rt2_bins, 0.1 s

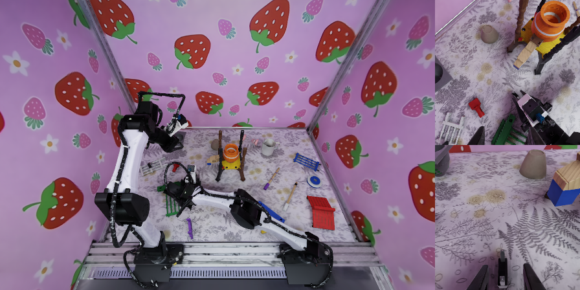R 353 180 46, 89 -14 -44, -15 -99 2, 32. L 366 227 303, 37 -44 -82, -77 -64 0, 39. Camera -124 55 882, 64 0 -77, 0 -100 -1

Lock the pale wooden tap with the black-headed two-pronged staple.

0 128 128 128 128 128 128 169 128 128 128 128 128 128 147
